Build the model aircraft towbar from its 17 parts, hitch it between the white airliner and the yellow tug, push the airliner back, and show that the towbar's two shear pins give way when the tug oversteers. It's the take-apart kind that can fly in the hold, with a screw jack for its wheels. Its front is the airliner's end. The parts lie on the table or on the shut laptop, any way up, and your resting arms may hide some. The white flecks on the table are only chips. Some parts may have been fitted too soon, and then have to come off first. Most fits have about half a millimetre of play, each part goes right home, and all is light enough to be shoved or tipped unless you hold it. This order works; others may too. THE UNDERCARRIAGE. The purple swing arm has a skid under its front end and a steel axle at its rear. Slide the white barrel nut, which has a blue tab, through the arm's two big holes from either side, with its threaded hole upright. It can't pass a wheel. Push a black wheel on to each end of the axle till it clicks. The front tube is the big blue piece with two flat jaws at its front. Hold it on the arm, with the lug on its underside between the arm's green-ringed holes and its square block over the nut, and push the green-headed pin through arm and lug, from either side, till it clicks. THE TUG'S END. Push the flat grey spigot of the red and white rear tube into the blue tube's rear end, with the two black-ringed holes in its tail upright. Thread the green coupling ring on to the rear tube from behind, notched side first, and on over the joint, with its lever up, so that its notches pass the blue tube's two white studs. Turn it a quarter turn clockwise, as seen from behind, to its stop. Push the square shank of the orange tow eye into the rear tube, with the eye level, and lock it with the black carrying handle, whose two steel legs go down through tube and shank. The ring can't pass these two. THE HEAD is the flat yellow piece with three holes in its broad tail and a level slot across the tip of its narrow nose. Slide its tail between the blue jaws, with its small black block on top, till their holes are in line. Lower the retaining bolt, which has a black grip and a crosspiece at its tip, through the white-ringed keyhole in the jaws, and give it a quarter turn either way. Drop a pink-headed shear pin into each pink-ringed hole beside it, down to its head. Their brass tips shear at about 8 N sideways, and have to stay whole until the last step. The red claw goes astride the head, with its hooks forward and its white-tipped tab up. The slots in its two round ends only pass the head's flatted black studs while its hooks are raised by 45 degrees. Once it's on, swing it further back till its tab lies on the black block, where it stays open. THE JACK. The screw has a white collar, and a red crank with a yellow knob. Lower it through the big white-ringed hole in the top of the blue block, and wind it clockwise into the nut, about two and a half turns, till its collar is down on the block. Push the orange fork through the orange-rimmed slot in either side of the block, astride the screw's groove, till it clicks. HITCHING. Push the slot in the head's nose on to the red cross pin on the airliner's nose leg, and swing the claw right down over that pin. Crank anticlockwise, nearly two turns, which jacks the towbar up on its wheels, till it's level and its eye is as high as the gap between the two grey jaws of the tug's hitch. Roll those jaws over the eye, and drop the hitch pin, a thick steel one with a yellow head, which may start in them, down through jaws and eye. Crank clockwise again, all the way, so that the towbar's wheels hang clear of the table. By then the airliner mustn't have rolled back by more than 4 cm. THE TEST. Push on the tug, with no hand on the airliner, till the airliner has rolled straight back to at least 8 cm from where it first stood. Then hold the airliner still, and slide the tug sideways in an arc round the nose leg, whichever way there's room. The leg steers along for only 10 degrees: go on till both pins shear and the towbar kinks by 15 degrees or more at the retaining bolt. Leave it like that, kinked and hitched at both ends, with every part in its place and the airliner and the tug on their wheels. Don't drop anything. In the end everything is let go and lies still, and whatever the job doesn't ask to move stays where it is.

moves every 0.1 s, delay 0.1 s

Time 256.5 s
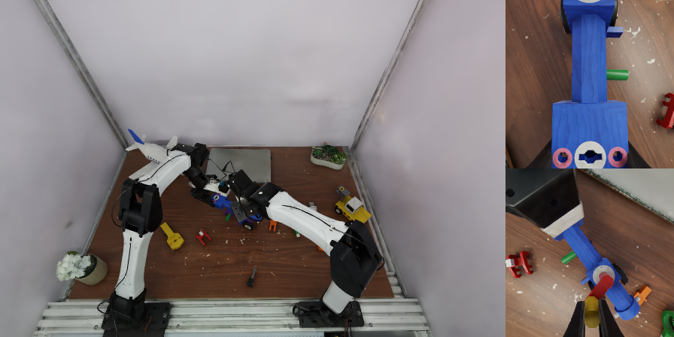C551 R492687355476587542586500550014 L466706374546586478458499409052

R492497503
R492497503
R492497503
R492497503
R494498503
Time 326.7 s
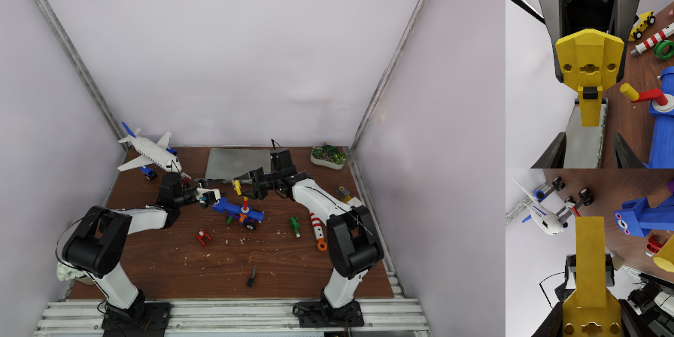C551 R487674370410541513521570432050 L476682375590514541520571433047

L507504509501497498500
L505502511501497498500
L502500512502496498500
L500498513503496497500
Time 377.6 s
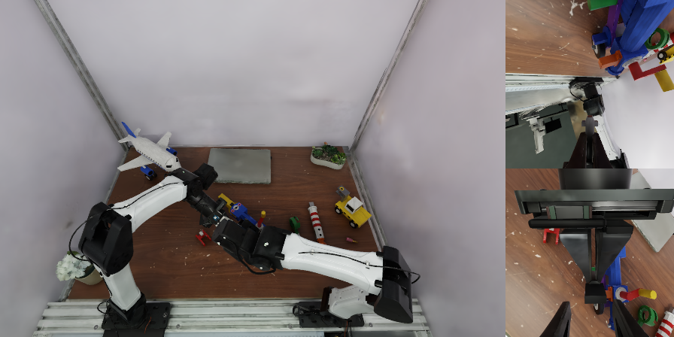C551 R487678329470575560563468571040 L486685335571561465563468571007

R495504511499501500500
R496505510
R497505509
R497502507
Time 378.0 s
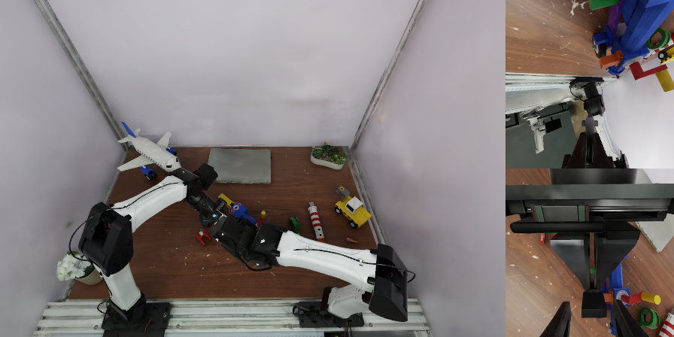C551 R487680331471575559563468571040 L486685335571561464563468571007

R497501506
R498502505
R499502505
R499502505
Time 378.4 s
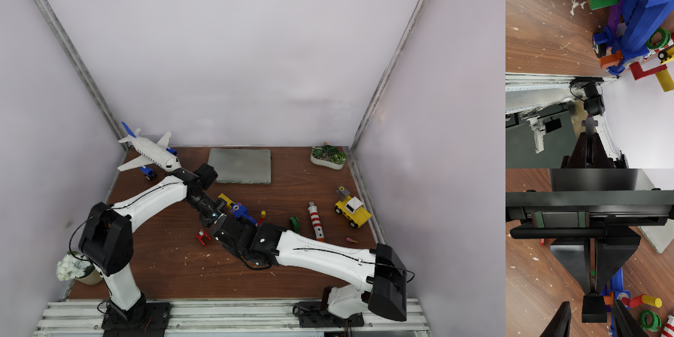C551 R486679331470575559563469571040 L486685335571561464563468571007

R499502505
R499502504500501499468
R499500502500501500468
R499498501501500500484
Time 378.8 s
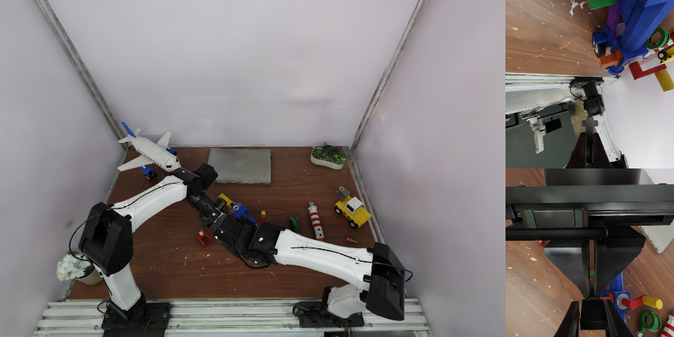C551 R486680332472575559563468571019 L486685335571561464563468571007

R499498501500500501489
R499498501500500501489
R499498500500500501489
R499498501
R499498500
R499498500
R499498500
R499498500
R499498500
R499498500
R499498500
R499498500
R499498500
R499498500
R499498500
R499498500
R499498500
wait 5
L500500500501500500518
L500500500501500500518
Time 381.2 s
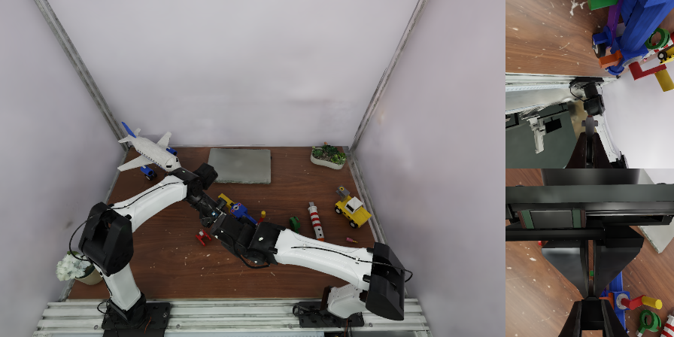C551 R486680332472576559563468571019 L486685335571561464563468571009

L500500500500500500514
R503503500
R504505500
R504505499
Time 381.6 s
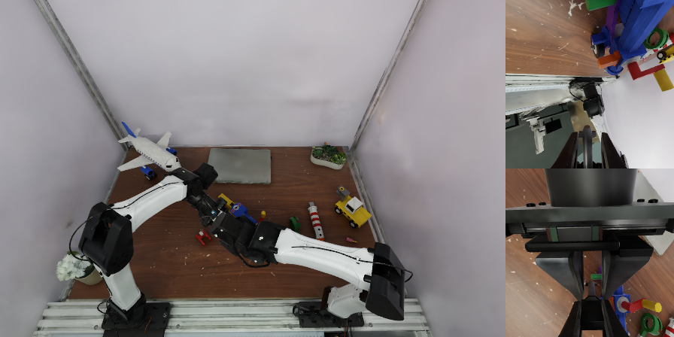C551 R485679332470575559564470571019 L487685335571561465563467571024

R504505499 L491494499
R504505499 L482488500497501501500
R504505500 L479483505499500501500
R504505499 L478479513501499499500
R504505499 L484488507
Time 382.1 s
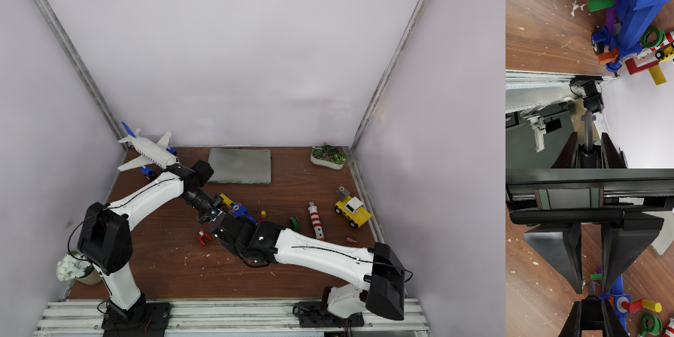C551 R485679332470575559564470571019 L482680338572561466562467571024

R504504499 L490495501
R503502500 L495500496498502501500
L497501497
L498501498
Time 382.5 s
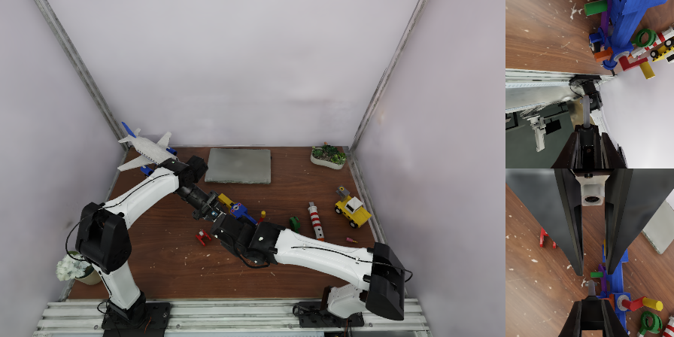C551 R486680332471575559563469571019 L480679338572561466562466571024

L498501499
L499501500
L499501500
hold
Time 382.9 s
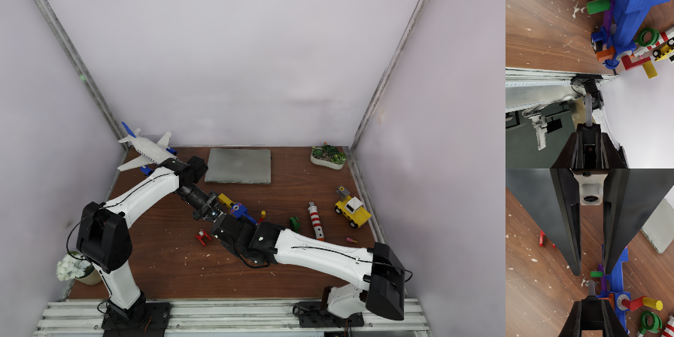C551 R486680332471575559563469571019 L480679338571561465563467570024

hold
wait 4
R499501505496500497490 L488500501500497500500
R498503510491499494490 L477500502500495500500
R495504514487498493490 L467500501499493500500
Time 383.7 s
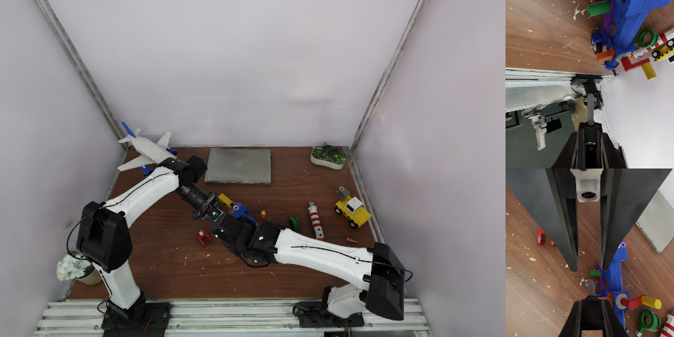C551 R487680334474577558563468571019 L477680339572561466561468573024

R492504513484497493490 L464496498501493500500
R492505514483497494490 L461492495502491499500
R492505518482497495490 L459493493503490499500
R492505521481498496490 L456495492502489499500
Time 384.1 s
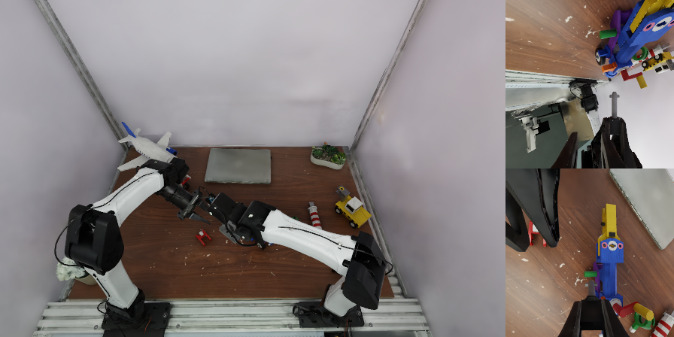C551 R486680341479585549563473573019 L466680341575561473553469579024

R494506511485497497490 L472495492502493499500
R495507514483497498490 L487496493
R498509519481498499490 L498496493
R495507520483498500490 L501497492
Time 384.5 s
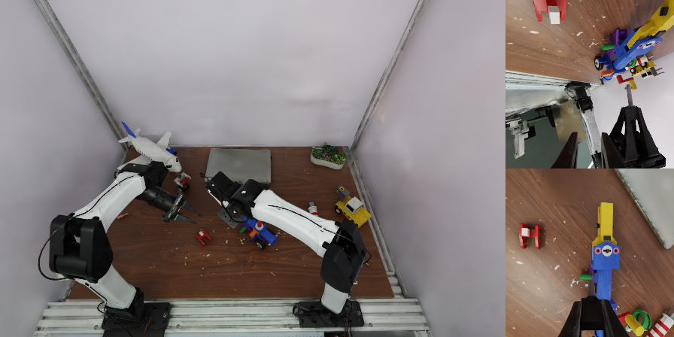C551 R484680351483592536564483575019 L456680341577561481545468583024

R499510521484500501490 L502497492
R499510515485499502490 L502497492
R496509516487498504490 L501496494
R496509514488498504490 L501497496
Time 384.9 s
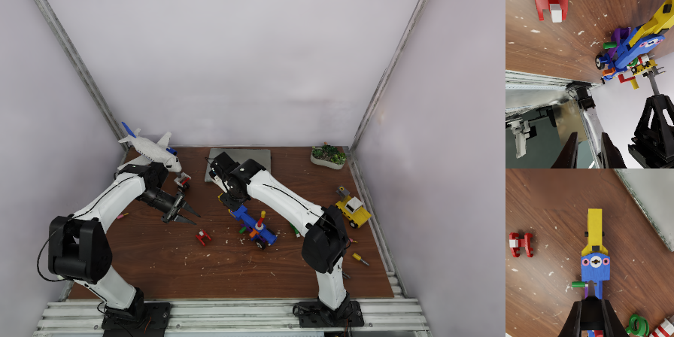C551 R486682360484595528567490574019 L456680340577561481546468583024

R496508507491498503490 L501499498
R495510502493498502490
R495512498494498502490
R494513499495498502490
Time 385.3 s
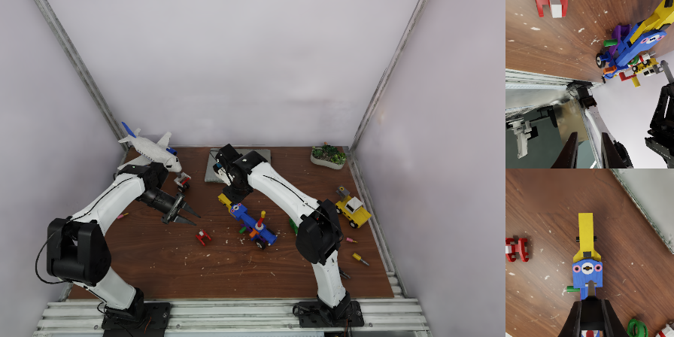C551 R487683364483596523568495573019 L457679339577561481546467582024

R494516500495498501490
R494518501495499501490
R495520502495499501490
R496520502496499501490
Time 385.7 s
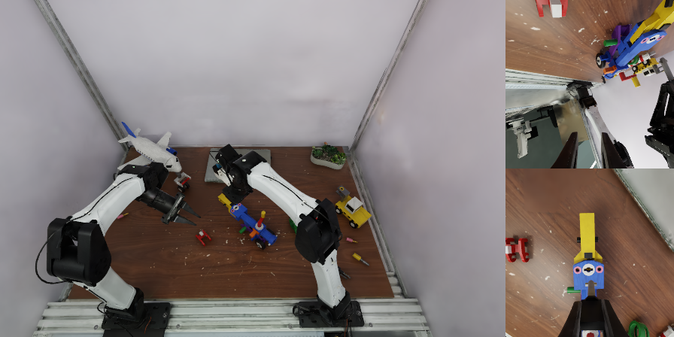C551 R487685365483596522568496573019 L457679339577561481546467582024

R495517502496499502490
R494514501496499502490
R493511500497499502490
R494510499496498502490
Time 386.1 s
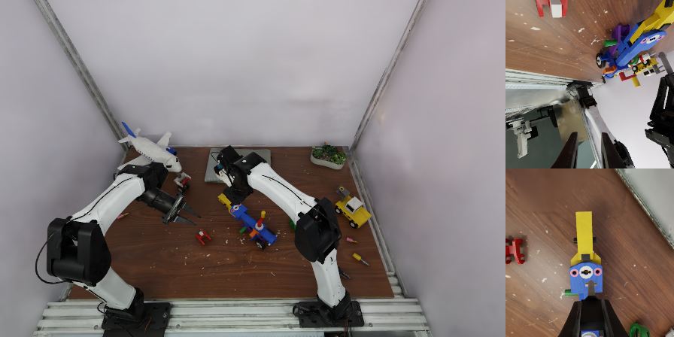C551 R487687366483596522568496573019 L457679339577561481546467582024

R494510498496498502490
R494510498496498501490
R495509498497499501490
R497505499
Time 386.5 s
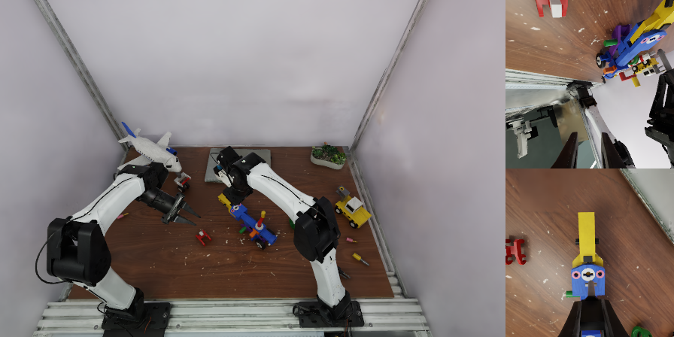C551 R486690366482597519568498574019 L457679339577561481546467582024

R498501499
hold
hold
hold
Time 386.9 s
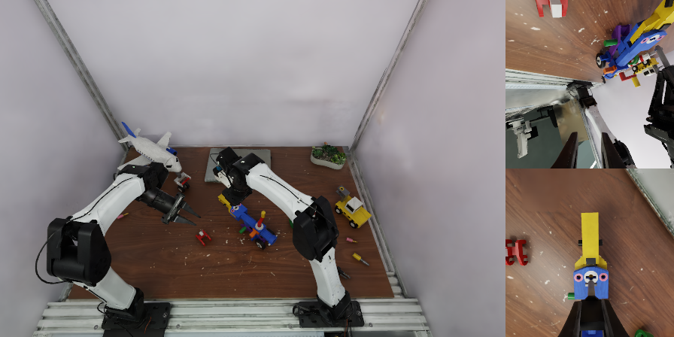C551 R486690365481596518568499574019 L457679339577561481546467582024

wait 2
L511501500505497505500
L523502501509494509500
L531498496513493510500
L529494500515490509500
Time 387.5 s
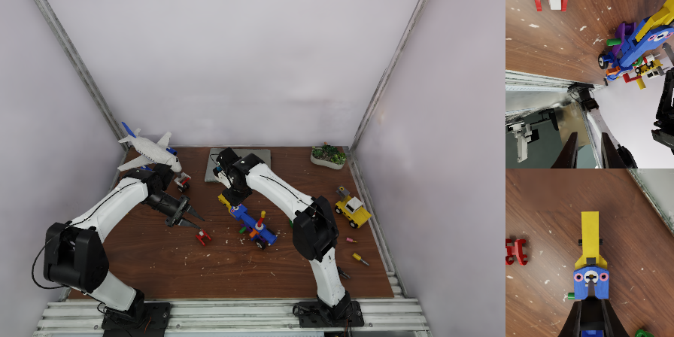C551 R486690365481597518568499574019 L462680336574564482548467581024

L520496506512489507500
L515497508509490504500
L512498507507492503500
L510496505507493502500
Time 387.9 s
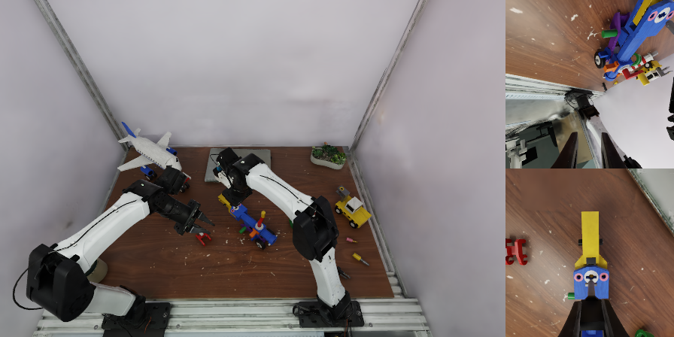C551 R486690365481597518568499574019 L469678332571570491547462580024

L509494503507495501500
L507493504507495500500
L507495504506496500500
L507495504506497500500
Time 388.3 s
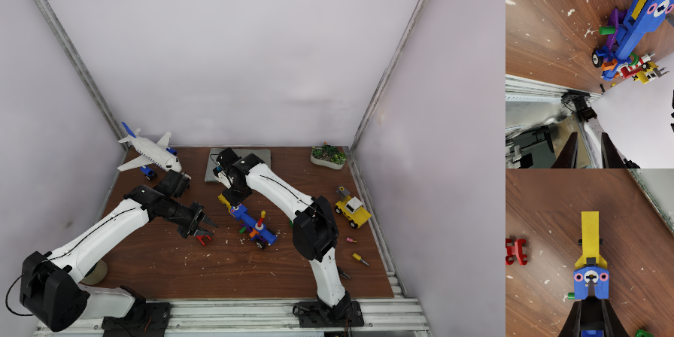C551 R486690365481597518568499574019 L472677330571570495545460580024

L507495504506497500500
L506494504506497500500
L504495506506497500500
L502496508505497499500
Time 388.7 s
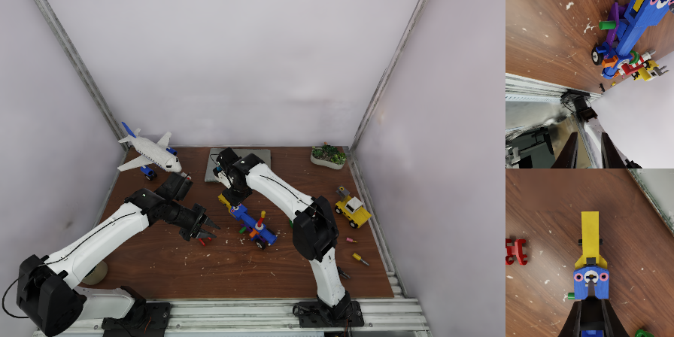C551 R486690365481597518568499574019 L474677328571571496545459580024

L501497509505497499500
L500497508505497500500
L501496508505498500500
L501495508505498500500
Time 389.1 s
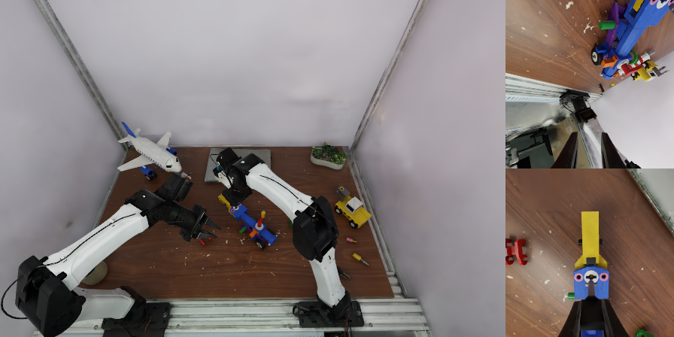C551 R486690365481597518568499574019 L474677328571571497544459580024

L501496507504499499500
L501496505503499499500
L501497504
L500498502
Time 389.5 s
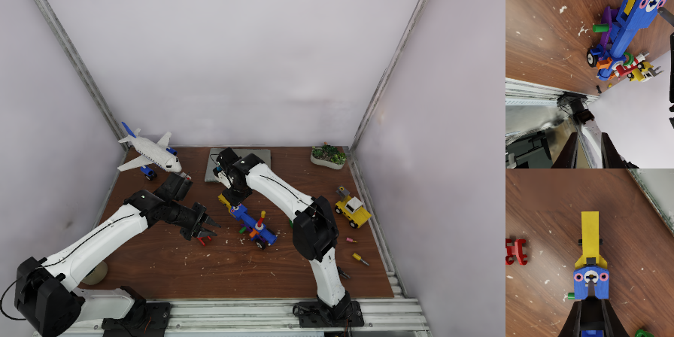C551 R486690365481597518568499574019 L474676330571570500543456579024

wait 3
R500502500499500500490
R500505501
R500505501498500500490
R500508501
R500510501
R500510501
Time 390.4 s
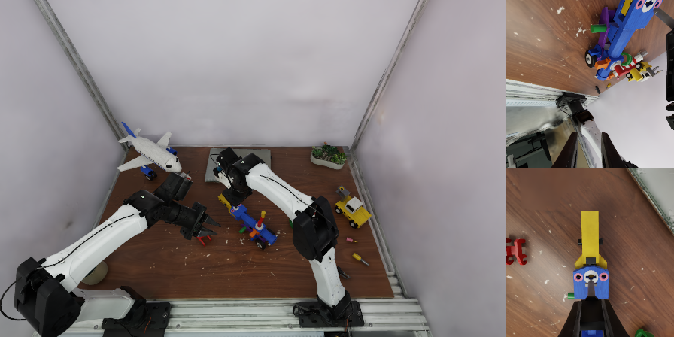C551 R486691365481597518568499574019 L474676330571570501543456579024

R499508501
R498505502
R498504502
R499504501
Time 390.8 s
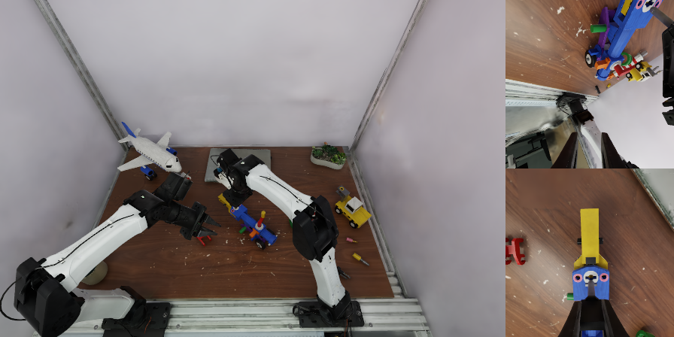C551 R486692365481597518568500573019 L474676330571570501543456579024

R499504501
R499504501
R499504501
R499504500
R499504500
R499504500
R499504500
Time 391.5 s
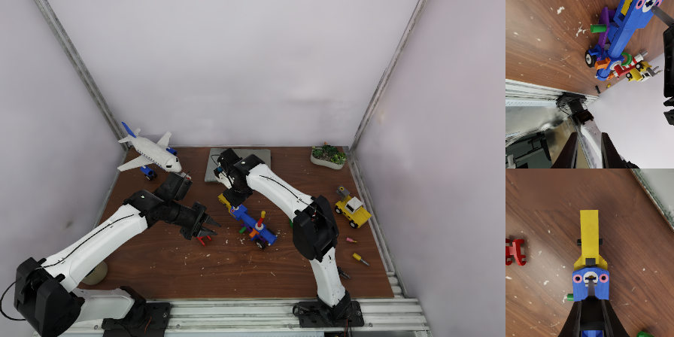C551 R486692365481597517568500573019 L474676330571570501543456579024

R500504500
R500502500
hold
hold
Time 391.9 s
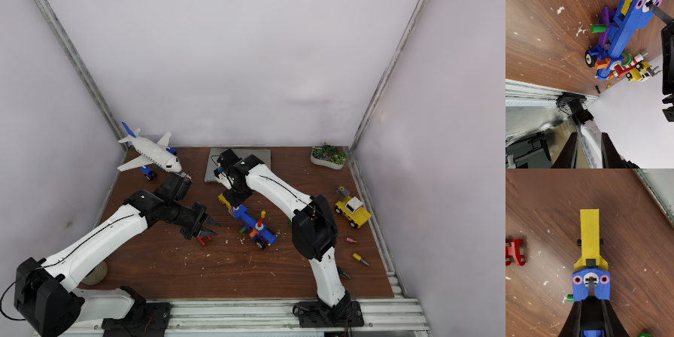C551 R486693365481597516568501574019 L474676330571570501543456579024

hold
R499501500
R499502501
R498503501
R499504501
R499503501
R499503500
R500505499
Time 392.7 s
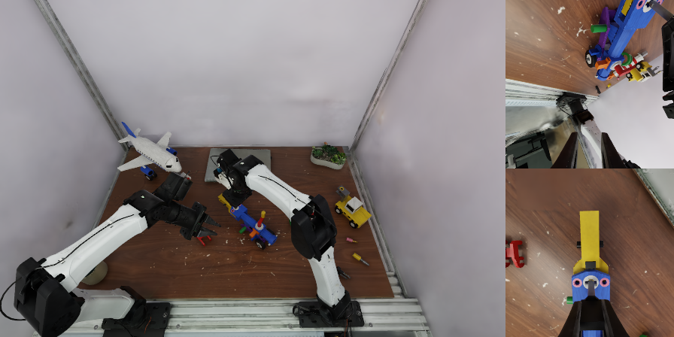C551 R485693366481597517568501574019 L474676330571570501543456579024

R500507499
R500509499
R500510500
R499510500
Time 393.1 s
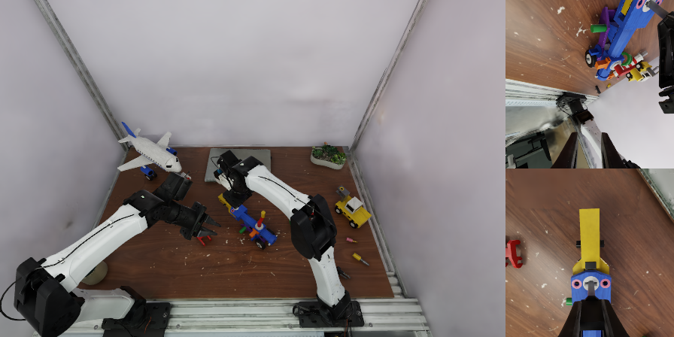C551 R486695366481597516568501574019 L474676330571570501543456579024

R499510500
R499507500
R499508500
R499508500
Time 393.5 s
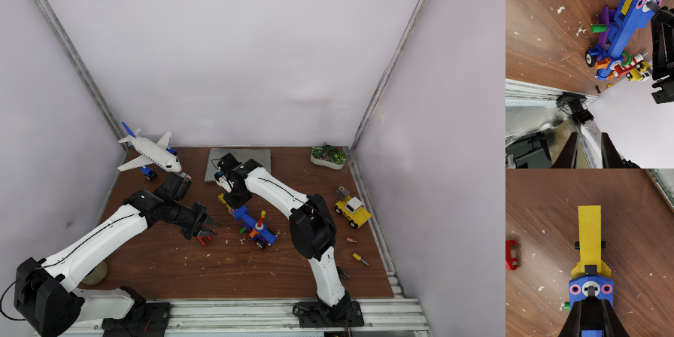C551 R486698366481597516568501574019 L474676330571570501543456579024

R499507500
R499508500
R499508500
R499508500
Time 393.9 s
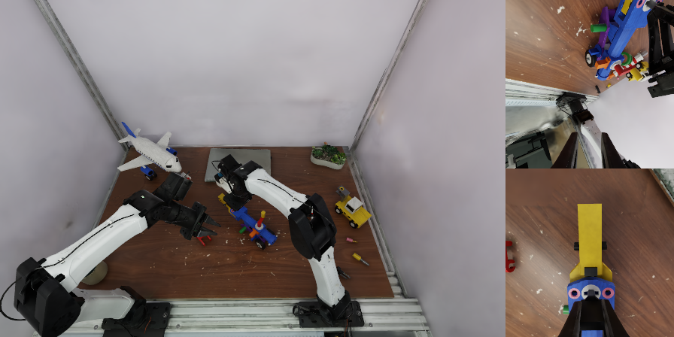C551 R486700366481597516568501574019 L474676330571570501543456579024

R499508500
R499508500
R500508499
R500500500
